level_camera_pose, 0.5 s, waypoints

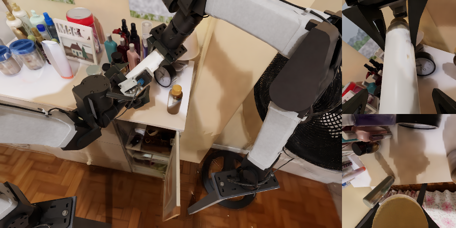R -15 346 447, -44 88 17, 72 46 -52, 46. L -71 380 397, 39 10 92, 67 65 -36, 91. Camera 557, 8 82 57, 100 -9 0
R496587362456588517572546448046 L482595349539510592567565464091

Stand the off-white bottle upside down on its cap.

R496587362457588517572546448000 L482595349539510592567565464028
